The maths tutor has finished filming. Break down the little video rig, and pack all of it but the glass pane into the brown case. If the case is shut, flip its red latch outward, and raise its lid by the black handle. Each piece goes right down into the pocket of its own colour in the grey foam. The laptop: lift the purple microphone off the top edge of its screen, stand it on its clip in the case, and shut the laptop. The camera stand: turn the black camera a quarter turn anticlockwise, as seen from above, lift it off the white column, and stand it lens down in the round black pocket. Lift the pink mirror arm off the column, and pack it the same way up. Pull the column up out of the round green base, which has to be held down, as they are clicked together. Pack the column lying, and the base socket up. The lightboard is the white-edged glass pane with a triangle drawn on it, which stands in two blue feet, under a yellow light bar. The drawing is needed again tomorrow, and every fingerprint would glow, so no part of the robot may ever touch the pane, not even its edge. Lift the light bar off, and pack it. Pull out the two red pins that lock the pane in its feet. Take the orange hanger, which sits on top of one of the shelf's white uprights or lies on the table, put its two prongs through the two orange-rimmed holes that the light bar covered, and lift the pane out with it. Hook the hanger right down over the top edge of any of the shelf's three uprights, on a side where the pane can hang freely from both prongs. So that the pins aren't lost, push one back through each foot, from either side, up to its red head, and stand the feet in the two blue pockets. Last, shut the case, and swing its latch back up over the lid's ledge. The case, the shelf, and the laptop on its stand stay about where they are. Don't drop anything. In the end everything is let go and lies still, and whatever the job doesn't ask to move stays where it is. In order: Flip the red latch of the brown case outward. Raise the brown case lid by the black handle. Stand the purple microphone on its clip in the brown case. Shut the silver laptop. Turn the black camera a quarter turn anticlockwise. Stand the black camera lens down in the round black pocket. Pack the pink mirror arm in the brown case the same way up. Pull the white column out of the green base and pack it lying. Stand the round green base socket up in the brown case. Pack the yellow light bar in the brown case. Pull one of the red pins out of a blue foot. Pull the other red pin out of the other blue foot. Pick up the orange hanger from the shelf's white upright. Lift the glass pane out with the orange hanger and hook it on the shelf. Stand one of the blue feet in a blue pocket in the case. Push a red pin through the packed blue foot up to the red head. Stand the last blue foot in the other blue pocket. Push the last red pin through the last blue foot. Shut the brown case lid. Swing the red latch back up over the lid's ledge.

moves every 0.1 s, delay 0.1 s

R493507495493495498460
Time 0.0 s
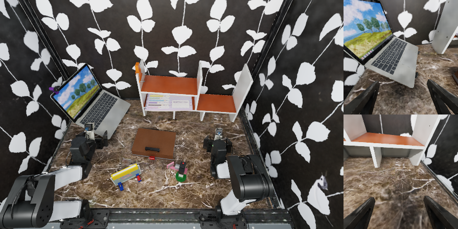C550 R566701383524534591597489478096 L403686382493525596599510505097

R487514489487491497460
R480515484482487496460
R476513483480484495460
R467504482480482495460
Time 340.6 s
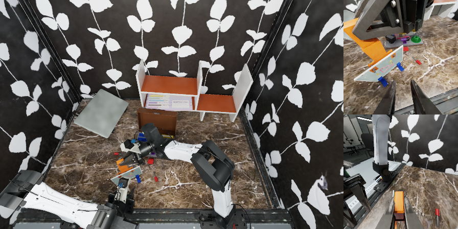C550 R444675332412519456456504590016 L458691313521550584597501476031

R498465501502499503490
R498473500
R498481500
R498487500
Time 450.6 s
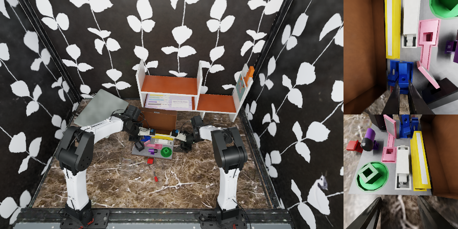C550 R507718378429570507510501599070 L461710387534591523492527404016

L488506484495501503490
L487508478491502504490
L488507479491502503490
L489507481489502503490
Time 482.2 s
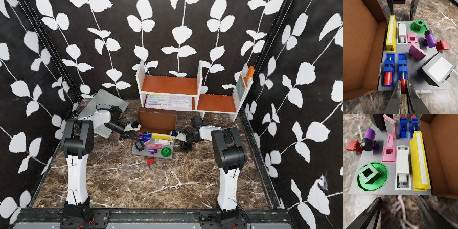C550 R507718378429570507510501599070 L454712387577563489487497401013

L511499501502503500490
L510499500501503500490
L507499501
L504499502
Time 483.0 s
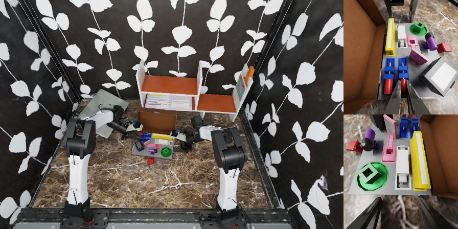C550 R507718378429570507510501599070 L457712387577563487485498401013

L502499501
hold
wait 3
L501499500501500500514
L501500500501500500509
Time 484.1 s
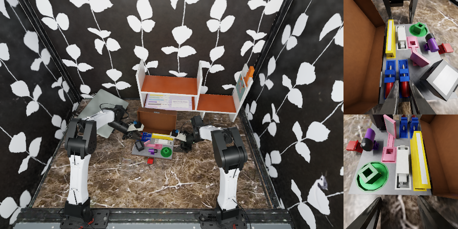C550 R507718378429570507510501599070 L458712387576563487483500401021

L497500500
L498500499
L498500499
hold
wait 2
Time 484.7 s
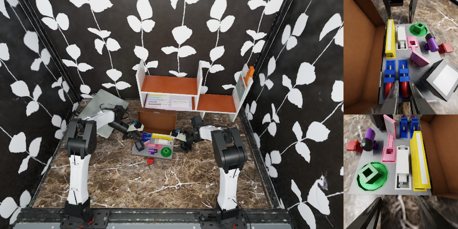C550 R507718378429570507510501599070 L458712387576563487483499401021

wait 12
R509494490496499499500 L498491502501499500500
R519488481493497498500 L496483504502497500500
R525472479493498499500 L488466506506492499500
R529455483495499500500 L481451507508487498500
R522446498499501502500 L477453498507484498500
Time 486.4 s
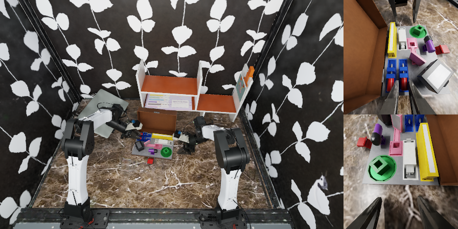C550 R512716374431572501510508599070 L455707387577563491487501401021

R513446509502501502500 L477462492505483497500
R507457511501501503500 L481477487501485498500
R504464514501503502500 L481486484499486497500
R504466517501504503500 L479488483499486497500
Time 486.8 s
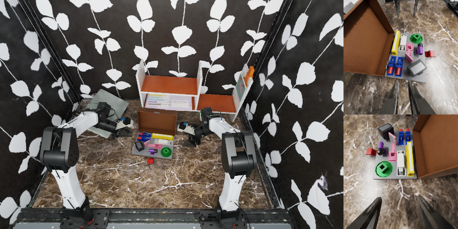C550 R517701378430572506513504599070 L447694382578562506504505400021

R503464523502506503500 L475487478499486497500
R502472518501505503500 L483488489501490498500
R500475519500506503500 L484489488501491498500
R499478522500508503500 L482492483500490497500
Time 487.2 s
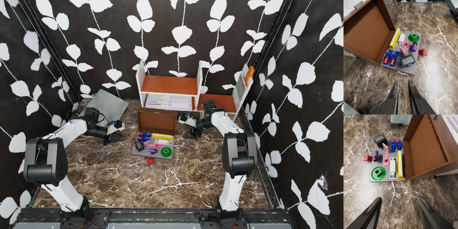C550 R518691385430570512516499599070 L439691374577562516517503402021

R498474529501509503500 L476494474498489497500
R499482524501508503500 L482492483500491497500
R497486528501508502460 L483491484500492497500
R496489531501509502460 L482494479499491496500
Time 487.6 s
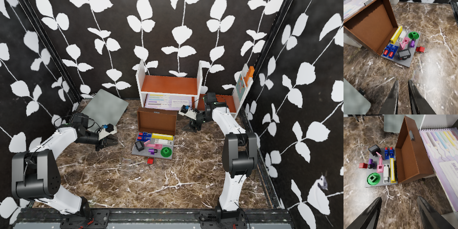C550 R517683392429568519523496597064 L432689366575562524529503404021

R495484540503510502460 L477495471498489496500
R497488532503508501463 L484494480499492496500
R493490533504508501475 L484493482500492496500
R489493536505509501492 L480494481500490496500
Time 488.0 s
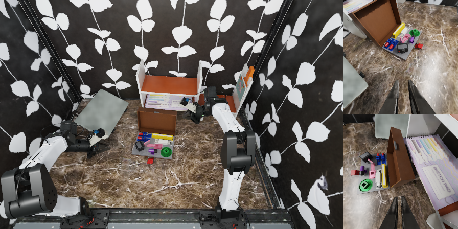C550 R517677401429565527530493595004 L424687358572562532541501409021

R486493540506509501500 L476496477500488496500
R482500538505510502500 L476493477501488496500
R481506534504510502500 L481494479501489495500
R481510529503509502500 L484495482500490495500
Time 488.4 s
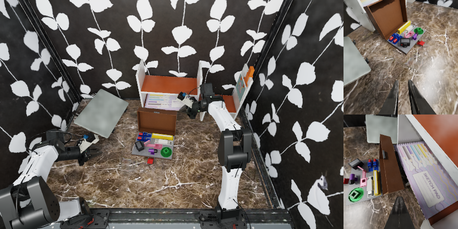C550 R512676409430563534537490592000 L415686351566561544555500416021

R484511526503508501500 L489496485500493495500
R491508521503506501500 L491495489501494496500
R497505516503505500500 L493496491501495496500
R500503513502504500500 L495496493502495496500
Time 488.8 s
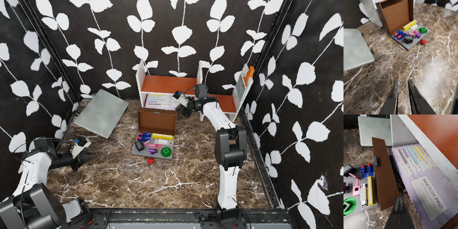C550 R507678414431561539541489590000 L409685346561560551564499424021

R500504510501503499500 L496496495502496497500
R499505509 L497497496502496497500
R499505509 L497496497502497497500
R499503508 L496497497502496497500
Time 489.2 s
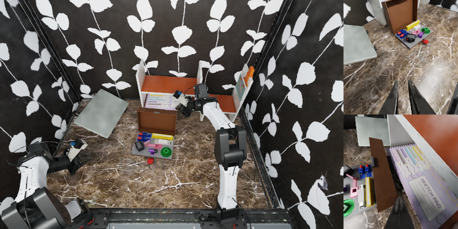C550 R507678415432561540543489590000 L407684344558560555569499428021

R499500505 L497497499502497497500
R499497503 L499497500502499497500
R499496502 L501497502502501497500
R499497501 L502497502502501497500
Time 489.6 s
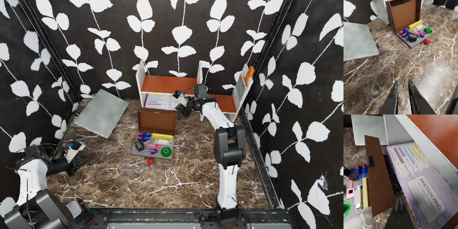C550 R507679417433562541544488589000 L405684342556560557572499431021

L502497503502501497500
L502497503502501497500
L502497503502501497500
L501498503501501497500
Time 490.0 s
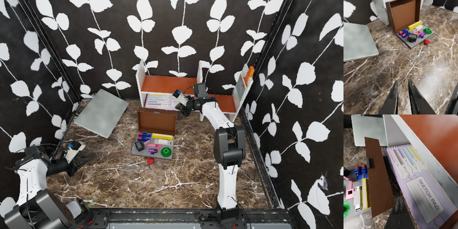C550 R507678417433561542544487589000 L406684342556559558572499431021

L500499502
L500499502
L500498501
L499498501
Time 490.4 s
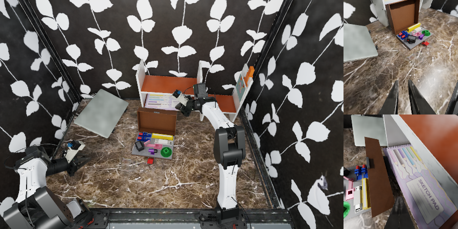C550 R507678417433561542544487589000 L406684343558558557572497430021

L499498501
hold
hold
L499499501
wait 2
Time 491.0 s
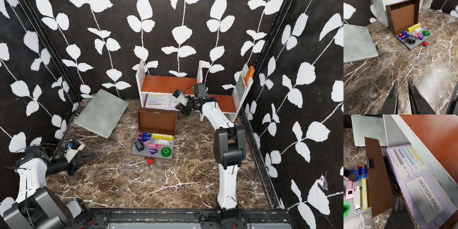C550 R507678417433561542544488589000 L406683343558557558572497430021

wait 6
R498510505
R496519512501500501500
R496525507
R496525499
R496521487
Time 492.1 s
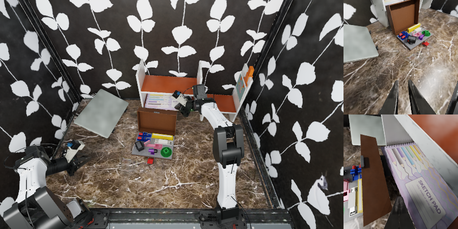C550 R506682419433560543544486589000 L406683343558557558572497430021

R496506480
R494490467
R492483454496499500500
R491484458495498500500
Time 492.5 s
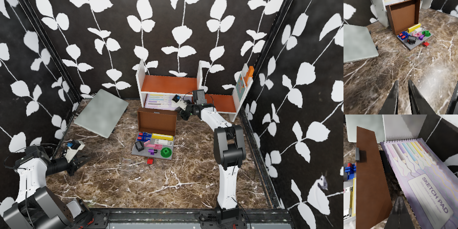C550 R507685416434559546546483587000 L406683343558557558572497430021

R488485454493497499500
R487488451493497498500
R487490454493497499500
R486493448491497498500
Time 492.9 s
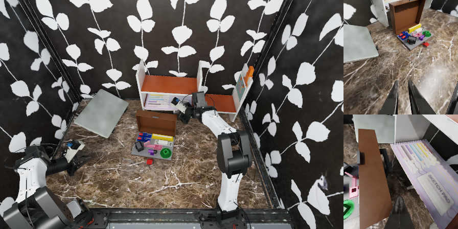C550 R506681407435561545545484588000 L406683343558557558572497430021

R485497447491497497500
R486499452492496498500
R484504449491496497500
R483509448490496497500
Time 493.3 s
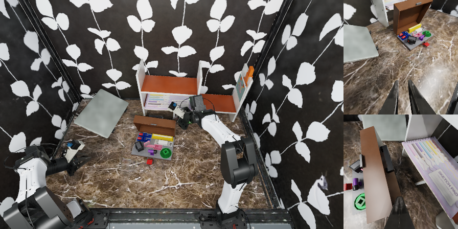C550 R504679396438566542545486588000 L406683343558557558572498430021

R485510453491496498500
R485515451490496498500
R487520452490497497500
R492516460492498497500
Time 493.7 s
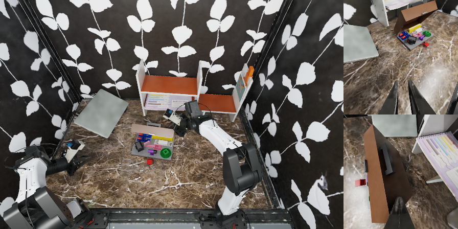C550 R499683384438570536541490591000 L406683343558557558572498430021

R493519463493499496500
R495521466494500495500
R498517472495501496500
R498519476496501496500
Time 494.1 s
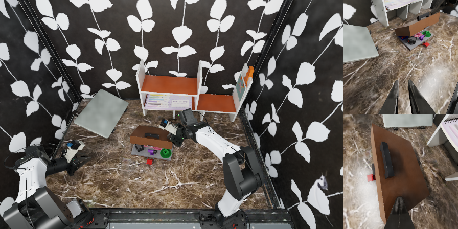C550 R496690372441576527538497593000 L406683343558557558572498430021

R499516482498502497500
R499516484498502497500
R500511488
R500508493501501498500
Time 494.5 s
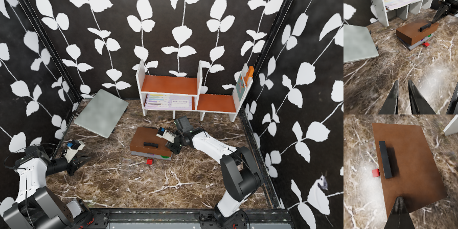C550 R494699365444580521537501593000 L406683343558557558572498430021

R500507495501501499500
R500507496
R500508496500501499500
R500508496
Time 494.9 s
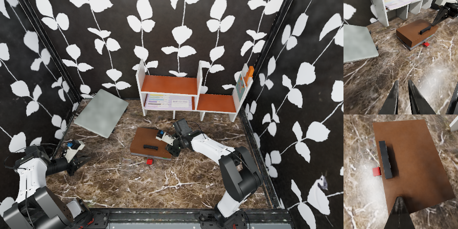C550 R494701364445581521537501593000 L406683343558557558572498430021

R500507497
R500509497
R501511498500501498500
R501510498
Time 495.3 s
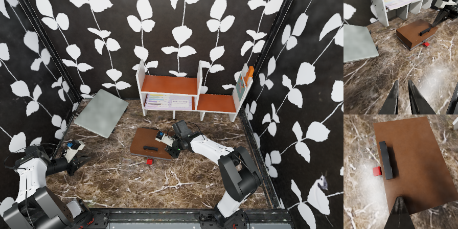C550 R494702363446581521537501593000 L406683343558557558572498430021

R501507499
R502505500
R502505500
R502505500
R502505500
R501505500
R502505500
R502505500
R505489500504502494500
R508474500507503489500
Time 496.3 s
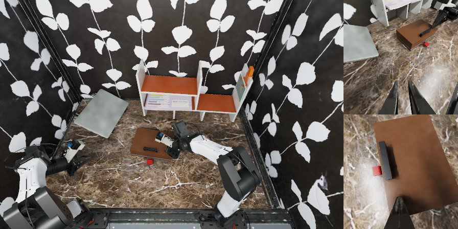C550 R493703362446582520537501593000 L406683343558557558572498430021

R503468495513502486500
R499464492518502485500
R495472487521501486500
R494482484521502486500
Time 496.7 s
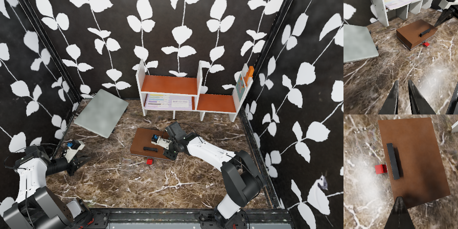C550 R491698359457586528535487593000 L406683343558557558572498430021

R493497482518501486500
R491508479515500487500
R493506487513500490500
R488510494514501490500
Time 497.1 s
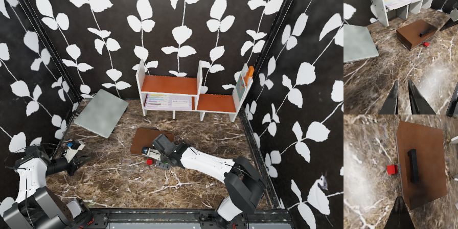C550 R486699348467586538525469592000 L406683343558557558572498430021

R484514500514501490500
R484516501513501490500
R483510506511501493500
R483501512511502497500
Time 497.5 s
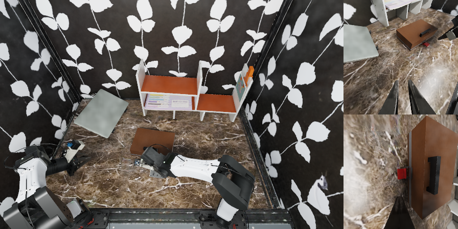C550 R481707344477587544516459590000 L406683343558557558572498430021

R482496515510502499500
R482494513509502500500
R484493511508502500500
R486493510507502500500
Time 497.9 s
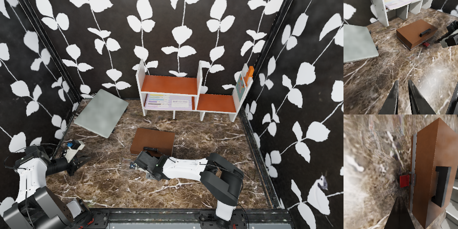C550 R477711345481585549513453587000 L406683343558557558572498430021

R488493509506502501500
R489494509505501501500
R489494509505501501500
R489494509505501501500
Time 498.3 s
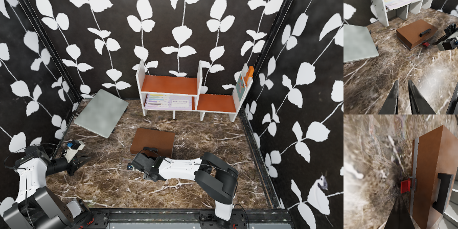C550 R474712346482584551511451586000 L406683343558557558572498430021

R491492508505501501500
R493490507504501501500
R495489507504501502500
R495489507504501502500
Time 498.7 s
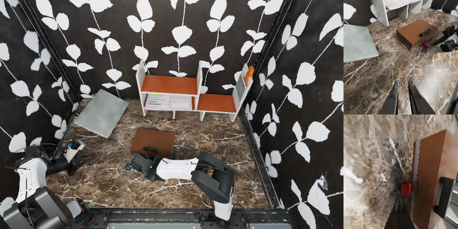C550 R472713346482584552511450586000 L406683343558557558572498430021

R497491507504501501500
R497491507504501501500
R496491506503501502500
R497493504
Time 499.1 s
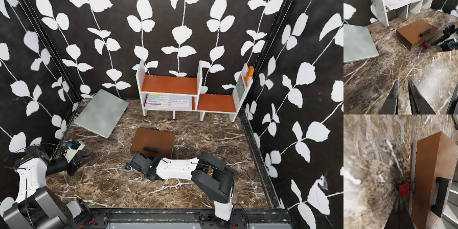C550 R472712347483583553511448585000 L406683343558557558572498430021

R498496503
R500497501
R500498501
R500498501
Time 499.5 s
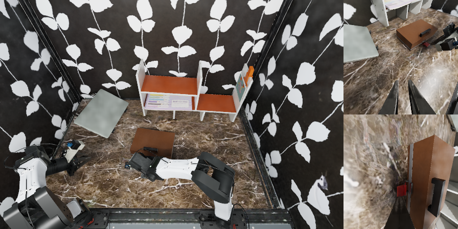C550 R471711348482582554512447584000 L406683343558557558572498430021

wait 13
R499505499
R498511498500501500500
R499513498
R501518498
R503522497499502498500
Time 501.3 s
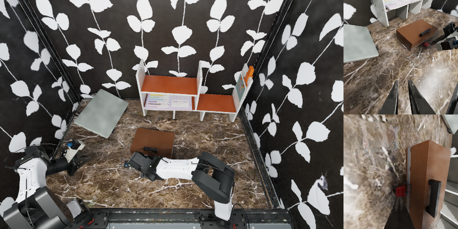C550 R470710348480581555514446583000 L406683343558557558572498430021

R504526496499502497500
R506529495498503496500
R508530497498503495500
R509528499498503495500
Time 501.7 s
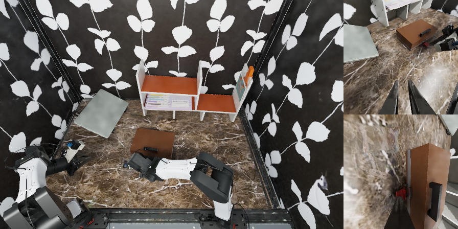C550 R469711348478580556515446583000 L406683343558557558572498430021

R510526500498502495500
R510524499498502495500
R510523498498502495500
R510522497498502495500
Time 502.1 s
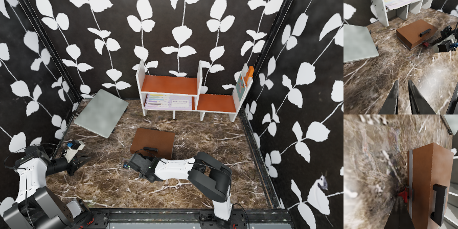C550 R468713349478580556515446583000 L406683343558557558572498430021

R510522497498502495500
R511522497498502495500
R511522497498502495500
R510519497498502495500
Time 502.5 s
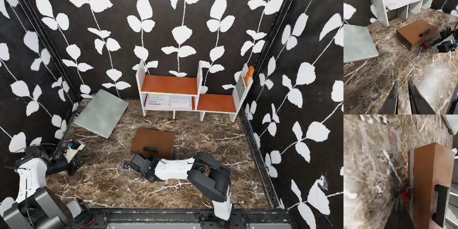C550 R469714348479580556515446583000 L406683343558557558572498430021

R506511499499501497500
R502502500
hold
R501498503
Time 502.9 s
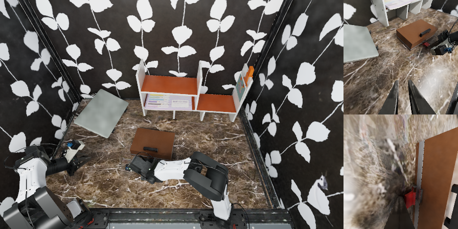C550 R471718348482582555514447584000 L406683343558557558572498430021

R501496505
R501495507
R500494508
R499493508
R497492507
R497490509
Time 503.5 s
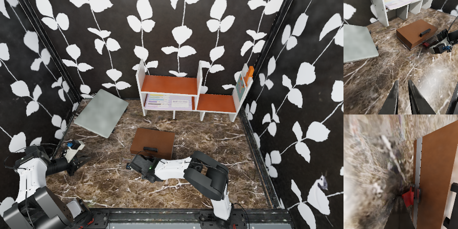C550 R472718349483582555515447583000 L406683343558557558572498430021

R498488510
R498486512
R498484514
R499482517
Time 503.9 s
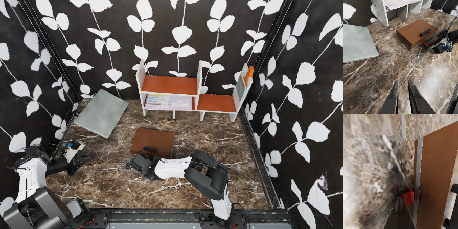C550 R472718349483583553514449585000 L406683343558557558572498430021

R499481519
R499481521504500501500
R499480522504501502500
R499480522505501502500
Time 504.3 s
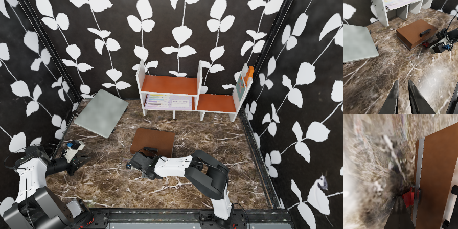C550 R472718349483585550512451586000 L406683343558557558572498430021

R499481522506502502500
R499481521506502502500
R499481521506502502500
R499481521506502502500
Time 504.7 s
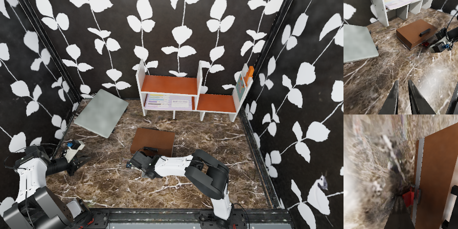C550 R472718349483585550511452587000 L406683343558557558572498430021

R499483519506502502500
R499485516506502502500
R499487512505501502500
R499489510505501502500
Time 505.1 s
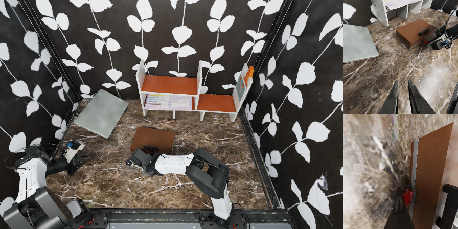C550 R472716353483584552513450586000 L406683343558557558572498430021

R498490507503501502500
R496492501
R495494496
R495496494
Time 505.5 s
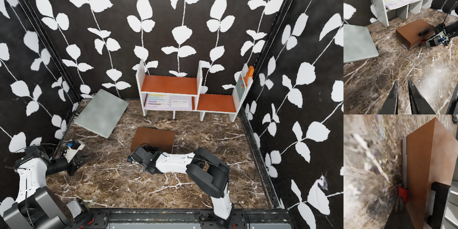C550 R473714356485582556515446583000 L406683343558557558572498430021

R495497494
R496499495
R497500496
R497500496
